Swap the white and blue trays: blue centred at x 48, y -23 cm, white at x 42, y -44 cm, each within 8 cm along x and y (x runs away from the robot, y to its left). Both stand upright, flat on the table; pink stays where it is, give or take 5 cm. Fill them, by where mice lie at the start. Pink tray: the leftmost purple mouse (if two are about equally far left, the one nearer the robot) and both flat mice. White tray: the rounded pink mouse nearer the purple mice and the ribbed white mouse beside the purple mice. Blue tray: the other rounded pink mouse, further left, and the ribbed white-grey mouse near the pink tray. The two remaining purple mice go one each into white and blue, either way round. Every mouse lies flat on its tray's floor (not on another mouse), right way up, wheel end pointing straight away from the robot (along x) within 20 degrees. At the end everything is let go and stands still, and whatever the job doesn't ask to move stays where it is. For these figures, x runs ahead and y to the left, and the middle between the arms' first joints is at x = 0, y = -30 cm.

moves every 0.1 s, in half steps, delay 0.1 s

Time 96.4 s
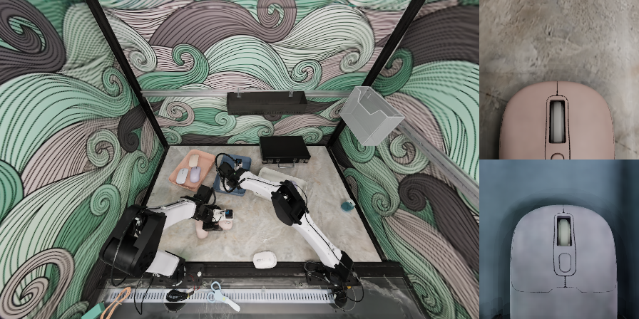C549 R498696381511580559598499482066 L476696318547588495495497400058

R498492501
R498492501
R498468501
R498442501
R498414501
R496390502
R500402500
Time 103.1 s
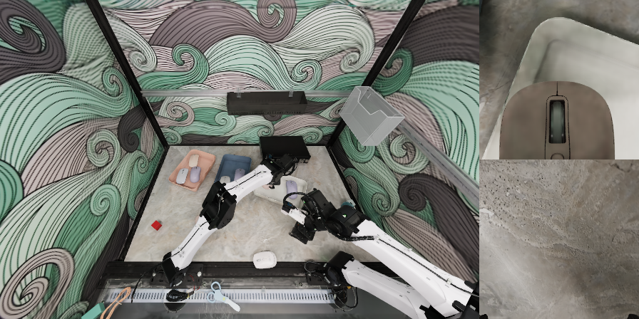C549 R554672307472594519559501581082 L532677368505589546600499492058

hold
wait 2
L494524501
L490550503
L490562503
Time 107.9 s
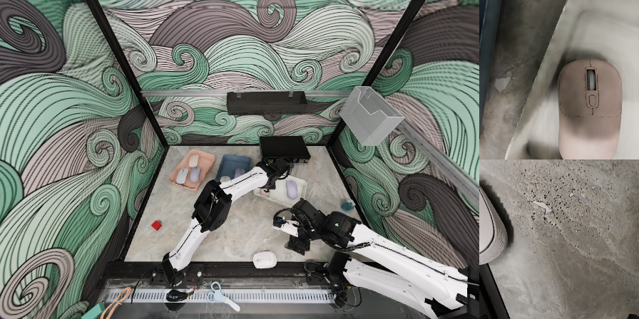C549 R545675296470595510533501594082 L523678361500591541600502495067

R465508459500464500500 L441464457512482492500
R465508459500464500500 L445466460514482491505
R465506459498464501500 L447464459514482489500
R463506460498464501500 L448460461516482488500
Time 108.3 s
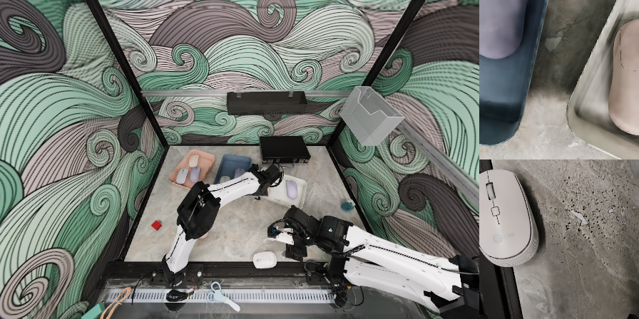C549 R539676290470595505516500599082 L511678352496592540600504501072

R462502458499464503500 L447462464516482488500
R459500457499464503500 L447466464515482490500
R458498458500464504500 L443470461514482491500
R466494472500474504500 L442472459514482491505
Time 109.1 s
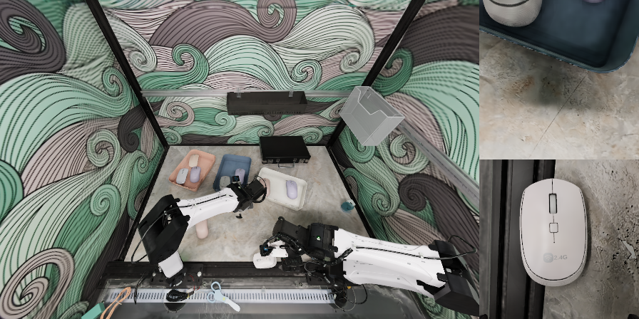C549 R533680282472596497493501600082 L491678335492591542599502515079

R484482494499494507500 L437482457511482495500
R488486495500494504500 L436482455511482495500
R493492495 L434484456511482495500
R498498496 L430488452510482497500
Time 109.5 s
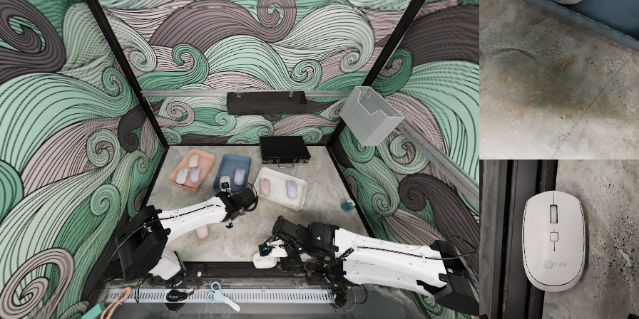C549 R531678282470595497491500600082 L481678327491590542597500522079

L428490448508482498500
L426490449507480501500
L425492447507480501500
L427492451507482501500
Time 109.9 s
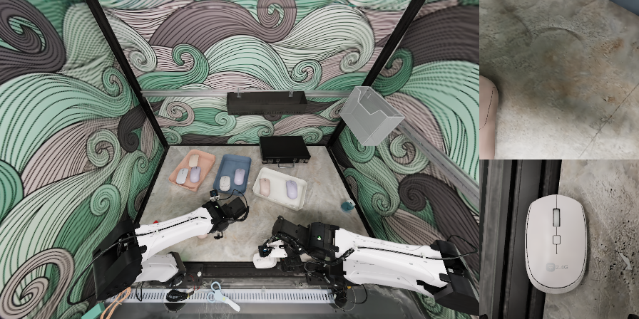C549 R531678281469595496490500599082 L471678318489590543596498529079

L433494457505484502500
L441492466505486502500
L458492478505488502500
L464494480504490505500
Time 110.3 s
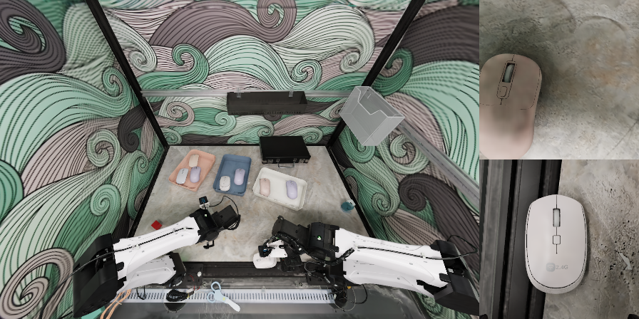C549 R531678281469595496490500599082 L463678311487590542594497535079

L467494483504492505500
L464496482504492505500
L465494484506492504500
L468494484505494502500
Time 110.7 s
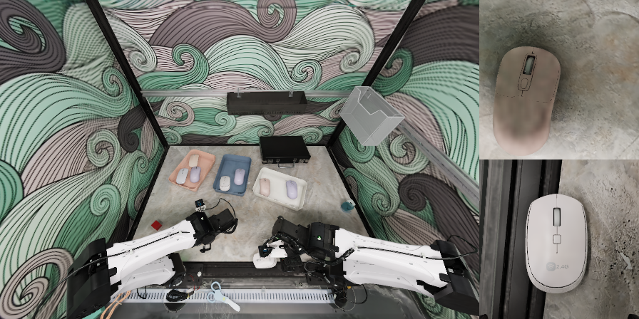C549 R531678281469595496490501599082 L460678309485590542593498538079

L471494485505494502500
L472494487506494504500
L472494489504494505500
L476494492504496505500
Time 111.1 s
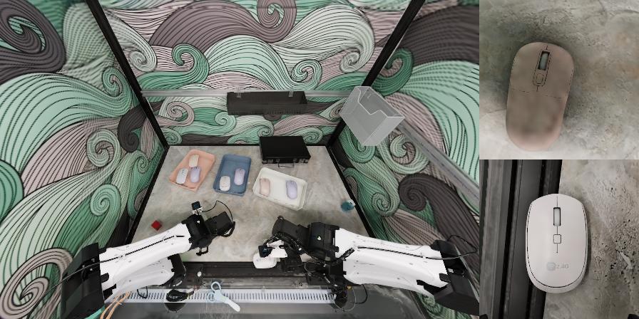C549 R531678281469595496490501599082 L458678307485590542592497539079

L479492494504496505500
L481492498504496503500
L484494499504496505500
L486494498505498502500
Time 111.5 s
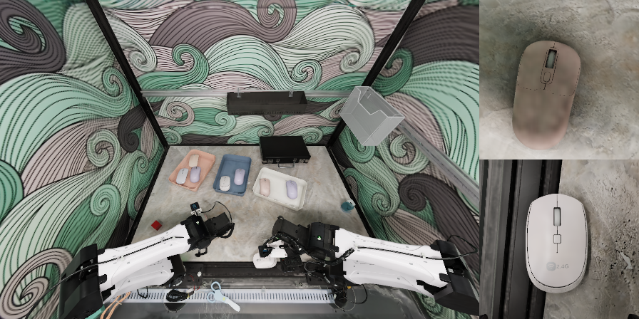C549 R531678281469595496490501599082 L457678306484590541592498540079

L486494498505498502500
L487494500
L491496500
L496498500
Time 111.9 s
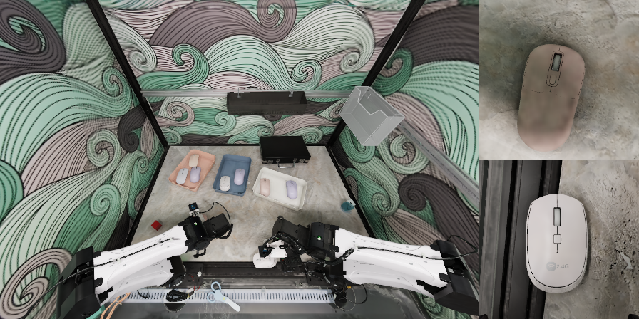C549 R531678281469595496490501599082 L455678306484589543591497541079

hold
hold
hold
hold
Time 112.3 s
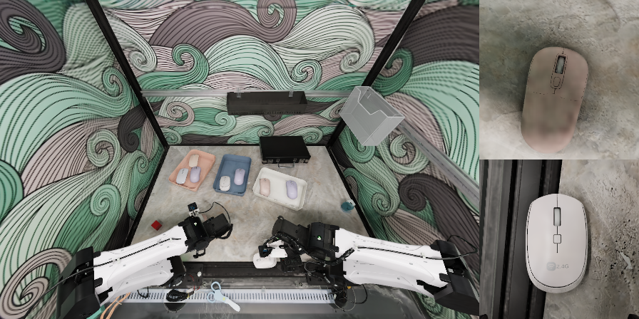C549 R531678281469595496490501599082 L455678306483588543591498541079

R479512497 L490512520500504500500
R459524493 L479522544500508500500
R443536492 L475534559500512500505
R435538498503504505500 L487538564501520497505
R447520506503506510500 L510526548501522493500
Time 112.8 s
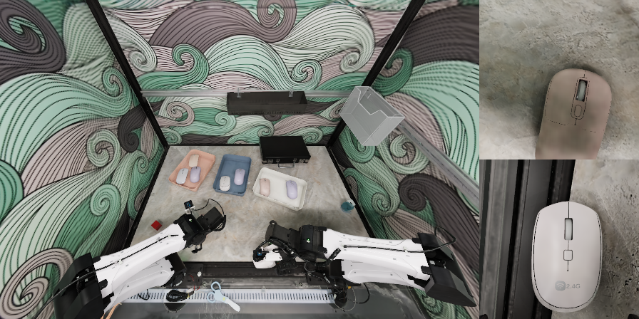C549 R527683279474596494488503599082 L448682310479588542590501544083

R460526508503506512500 L519532540503522492500
R472528507503506512500 L525536532504520489500
R478536504503504507500 L519544526503516492500
R480522505503502507500 L520528523503510492500
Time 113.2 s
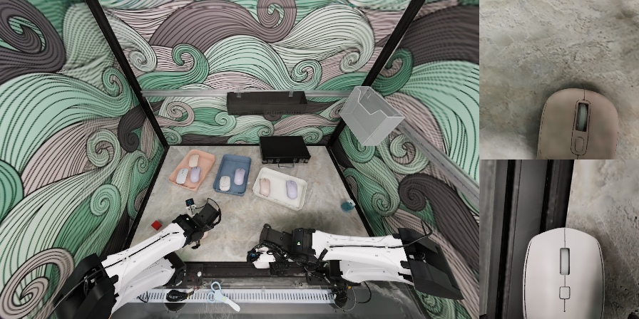C549 R523689279473596495489502599082 L446688314481588543593502537084

R478516506503502507500 L525520524504508489500
R481514507504502509500 L524516522505506488500
R487518504503502505500 L519522515504504489500
R488518503 L517522512503504492500
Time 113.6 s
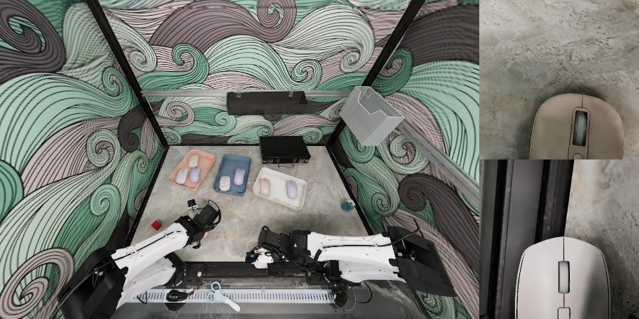C549 R522693279472596495489502599082 L447692315482588543594502535084

R487514504503502505500 L517520512503504492500
R487512504503502505500 L518518514503504492500
R488514503503502505500 L518516514503504492500
R488510503 L518512514503504492500
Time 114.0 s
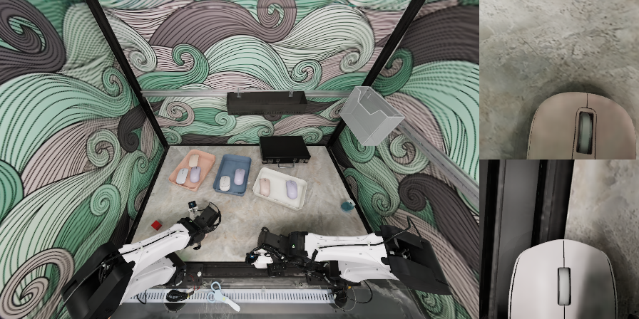C549 R522696279472596495490502599082 L447695315482589543594502535084

R490504503 L517508512503504492500
R490500503 L517504512503502492500
R490498503502502504495 L516502510503502492495
R493500503502502504495 L515502508501502493495
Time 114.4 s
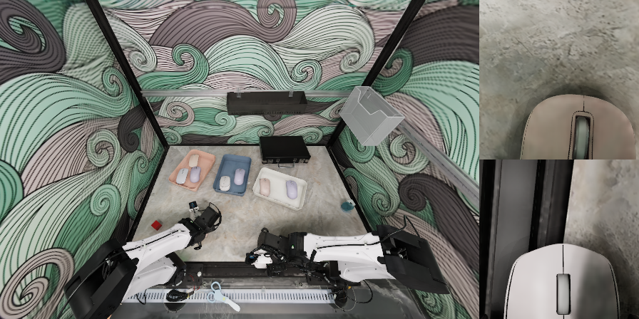C549 R521697279471596496490501599081 L447696316483588543594502535083

R493500503502502504489 L513502509501504493489
R495500503501500502489 L512502505501504493489
R496500502501500502489 L509502505500502496489
R498500501500500500489 L504500503501500497489
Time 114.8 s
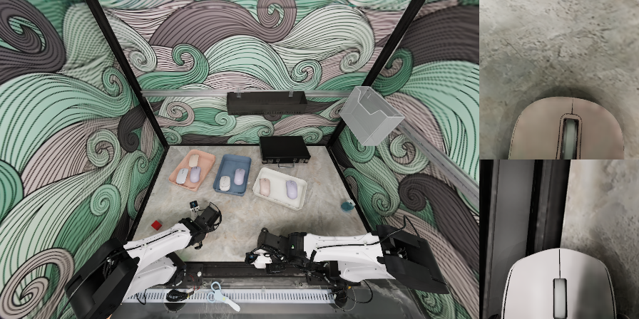C549 R521697280470595496490501600067 L448696317485589544594499534069

R498500501500500500489 L501500502499500498489
R500500500500500500489 L500500500500500500489
R500500500500500500489 L500500500500500500489
R500500500500500500495 L499500498500500500495
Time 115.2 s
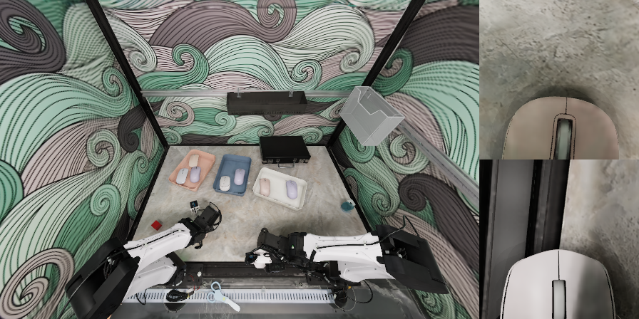C549 R521697280470595497490501600060 L449697317486589544594498533061

R500500500500500500495 L500500500500500500495
R500476500500500500495 L500476500500500500495
R500450500500500500505 L500450500500500500505
R500418500 L501418502
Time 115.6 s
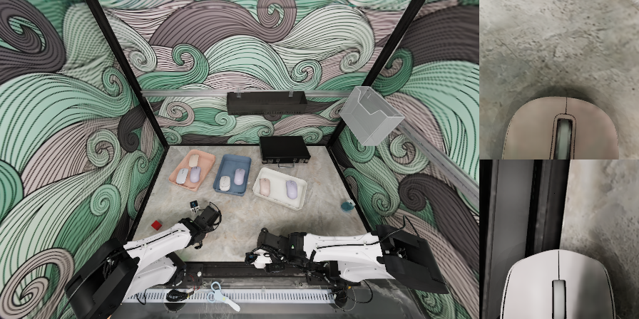C549 R521697280470595496490501600060 L449696317486589544594498533061

R494390501 L502398504
R501394506501504502500 L497406504
R512412510499508498500 L494422501494500505500
R527436523497518495500 L494442510493502508500
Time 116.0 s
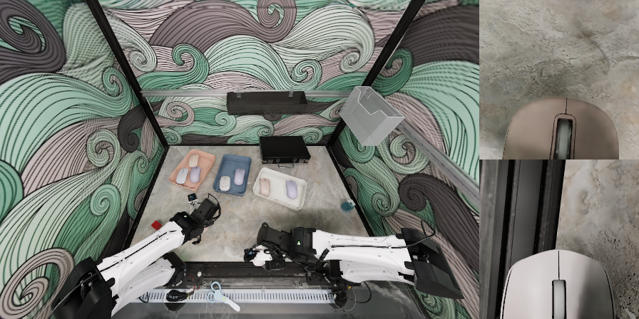C549 R518682280467594497490499600060 L451681319489587547594494533061

R531446536497526495500 L501448524495504507500
R531450558498536496500 L511458546495506504500
R528452571500542500500 L520462564497508504500
R529460582501544502500 L526470576499510503500
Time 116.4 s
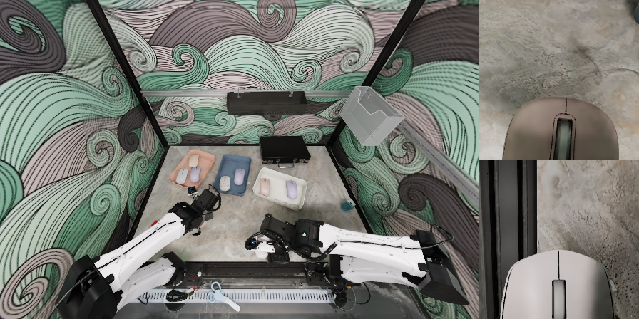C549 R522676287470596500504501600060 L451675323487589544594498533061

R529466584502544504500 L532474584503512501500
R528470584502544504500 L536476592505512497500
R523472584502544504500 L537476595507512497500
R522476587502546504500 L538476597507510497500
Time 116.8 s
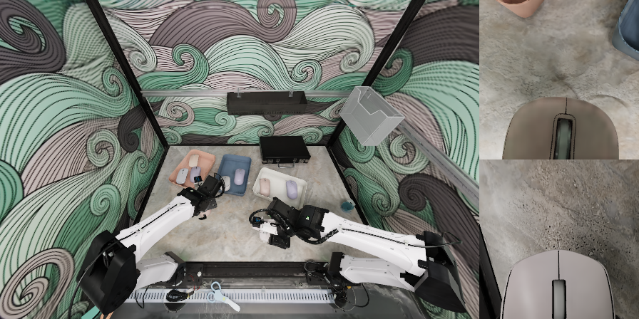C549 R528674300472596507528501596060 L454673335487590541596501529061

R522480587501546502500 L538476597509510496500
R525482588504546503500 L538478597507510497500
R522480591504546503500 L536480596507510497500
R522482591504546505500 L536482596507510497500
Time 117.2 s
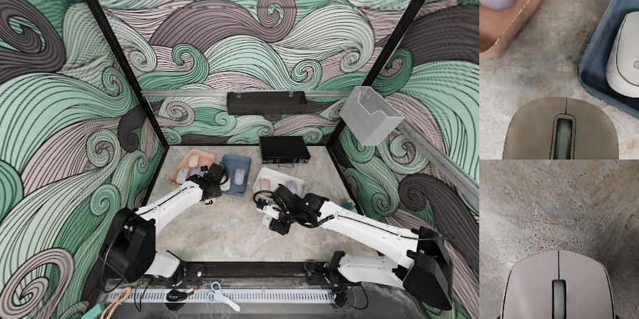C549 R533673313475596513550502586060 L459672348489590542597500525061

R519482595506546504500 L536484596508510498500
R519482595506548504500 L536486596508510498500
R520482597506548504500 L536488596507510497500
R522484600507548505500 L533488595507510497500
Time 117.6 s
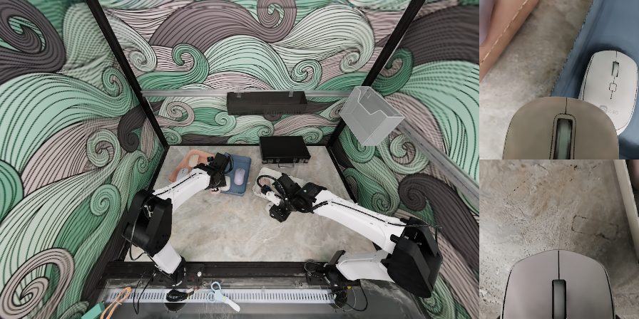C549 R538674325480596517569502572060 L464673362491590543598500521061

R524486600509548505500 L533490595505510497500
R524488600508548503500 L535492594505510497500
R524488600508550503500 L533494591504510500500
R525488601508550503500 L530500585503508501500
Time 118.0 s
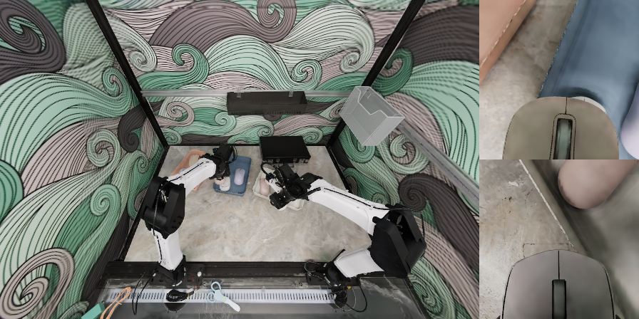C549 R542675338485596522585501553060 L470673377494589545599498516061

R528490600508550503500 L528502584502508499500
R530490599508550503500 L527504583500508500500
R530492599508550503500 L527504583500508500500
R529492592507548501500 L525504575500508500500
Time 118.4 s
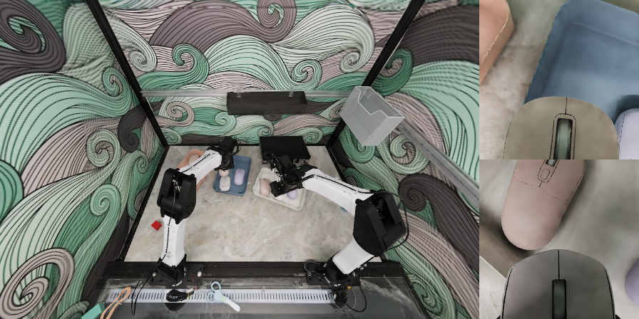C549 R546676352491596525595501531060 L475674391496589546599498513061

R527492583507544501500 L523506565498508501500
R527492569507538501500 L516506550498506501500
R522488545506526499500 L509504531
R521488539504522500500 L505504524498504501500
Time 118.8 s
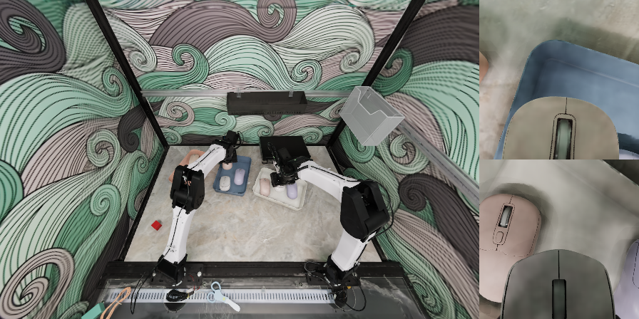C549 R549678363496596528599501512060 L479675401498589546600497510061

R517488536504520500500 L507502523
R518490538504520498500 L509500531
R521492534504518498500 L506504526500502500500
R519490531504516498500 L504506522
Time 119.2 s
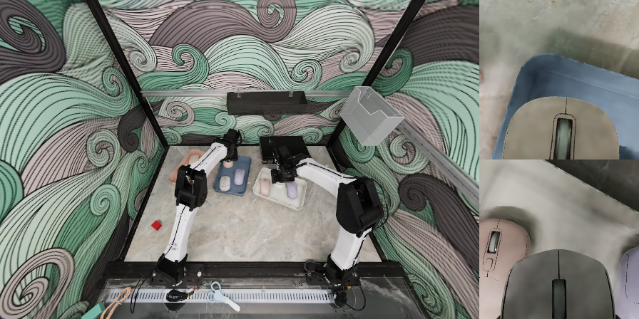C549 R550678367498596529600501504060 L480676405499589546600497508061

R520490528504514498500 L503504521498502501500
R518488529504514498500 L506502522
R518490527503514496500 L505502520
R517490521503512496500 L502504513
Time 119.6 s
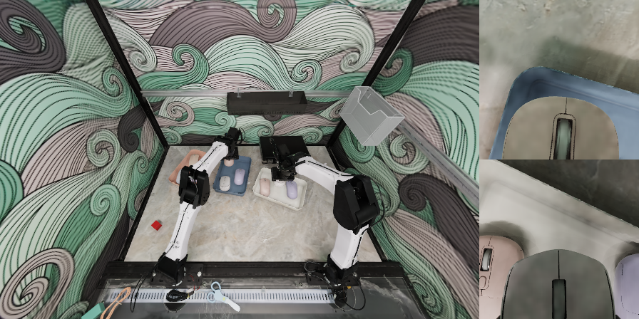C549 R551678370499596529600501499060 L481676408499589546600497507061

R515490517501508497500 L499504507
R514488511502506499500 L497504504
R515488513504506498500 L498500505
R512488512 L499500507
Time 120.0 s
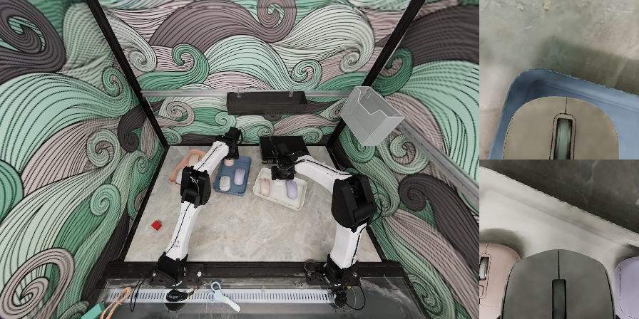C549 R552679371500596529600501496060 L481677408499589545600498507061

R512488510 L499500507
R512488510 L501500506
R508490507 L500500504
R504494505
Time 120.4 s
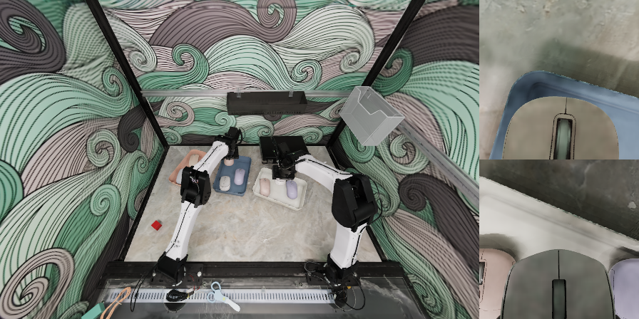C549 R553678371501595530600501494060 L481677409499589545600498507061

R501496502
hold
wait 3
R497522499 L504524498
R495546498 L505548493
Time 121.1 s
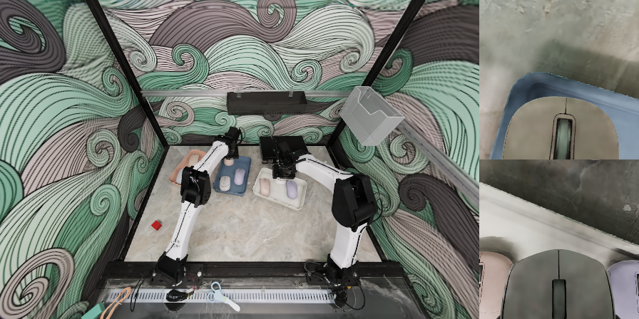C549 R553677372502595530600500494060 L481677409499589545600498507061

R495566498 L505566491
R497576495 L506550495
R496570497 L511518508512498497500
R496548500 L513494514515498495500
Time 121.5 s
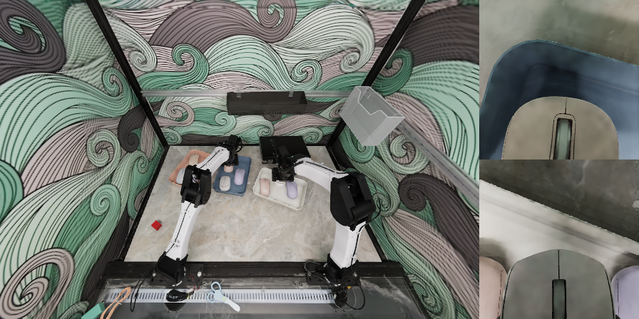C549 R554684372502595530600500493060 L480690406497591540600500507061

R496538502 L512494510512498497500
R498536501 L510494506510498497500
R498540496 L509494505508498498500
R499544494 L506502499506498499500
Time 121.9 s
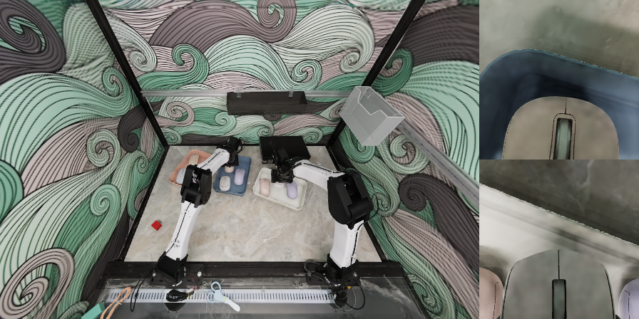C549 R553688373501595532600501493060 L480693408498590543600499507061

R499542494 L506504499
R501540493 L504508498
R500540491 L506508499
R500534491 L505506497
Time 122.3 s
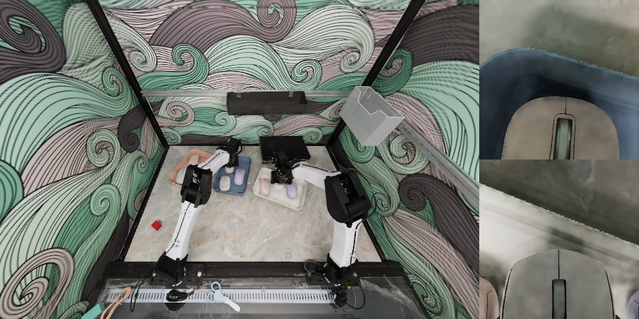C549 R553691373501595532600501493060 L481694408499590544600498507061

R500528491 L505502496
R501524493497500499514 L503502496503498501514
R500522491497500499508 L502502495503498501508
R502524490 L504500494
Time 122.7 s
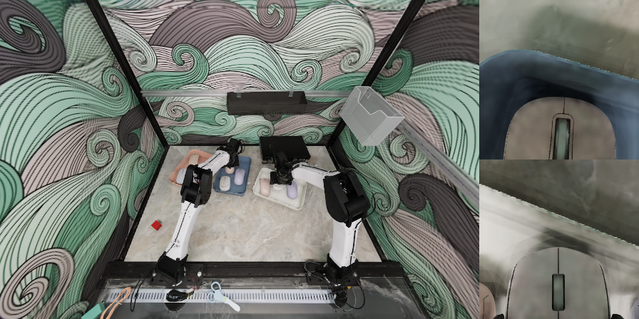C549 R553692373501595532600501493067 L481695408499589545600498507068

R501524488 L503502492
R501522488 L502494495
R500514491 L502490499
R498506496 L503486501
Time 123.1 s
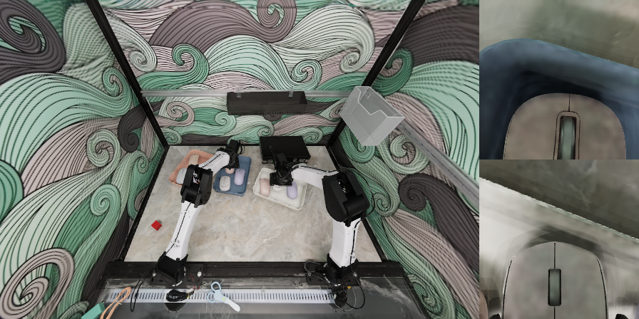C549 R554695372502595531600500493068 L480697408498589545600499508069

L503486501
L501486502
L501486502
L501486502
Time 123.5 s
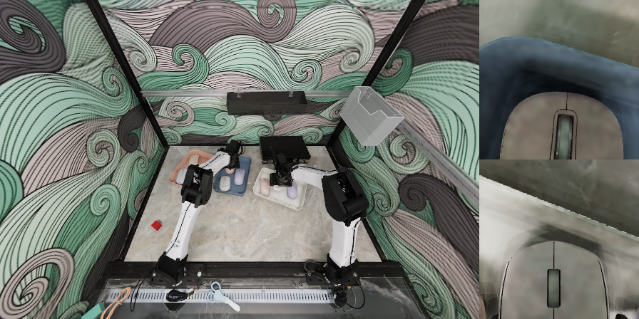C549 R554695372502595531600500493068 L481697408497589545600499508069

L500490500
L500494500
hold
hold
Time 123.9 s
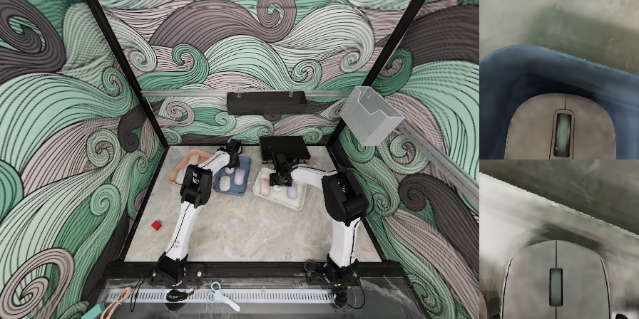C549 R553695372502595531600500493068 L481695408498589546600498508069

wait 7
R500482500 L500482500
R502466499 L500460500
R500436500 L500424500
R498402505 L501394502
R495386512506500504500 L498390496
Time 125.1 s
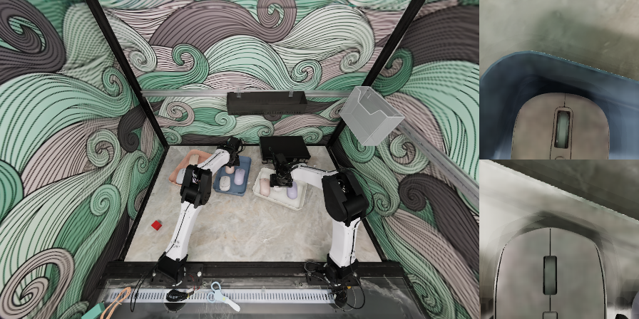C549 R554695370503596528600499493068 L481692408497589545600499508069

R497384508508500503500 L495400489
R499394503510500502506 L490410474496500502516
R503404496510500502506 L487416464496500502516
R505396491516500501518 L484418454496500502519
